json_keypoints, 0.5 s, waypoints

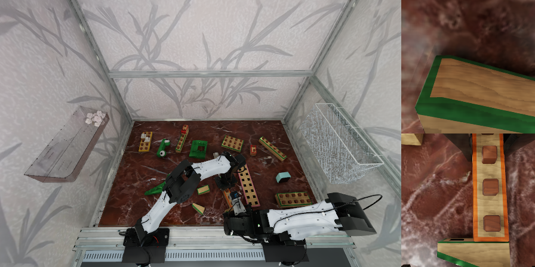R 94 -95 58, 54 20 -82, 31 -95 -2, 89. L 218 -72 17, -16 -5 -99, 32 -95 -1, 31. Camera -116 56 886, 64 0 -77, -1 -100 -1
{"right": {"points": [29.2, -118.5, 155.7, 77.1, -43.3, 58.6, 111.5, -146.8, 56.6]}, "left": {"points": [237.3, -66.0, 134.8, 225.9, -95.7, 16.3, 209.6, -47.4, 16.7]}}

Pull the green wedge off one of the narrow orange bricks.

{"right": {"points": [39.2, -114.8, 118.6, 86.5, -41.7, 20.0, 120.7, -144.1, 19.6]}, "left": {"points": [236.9, -64.4, 124.3, 219.7, -76.3, 5.7, 213.3, -57.4, 6.4]}}
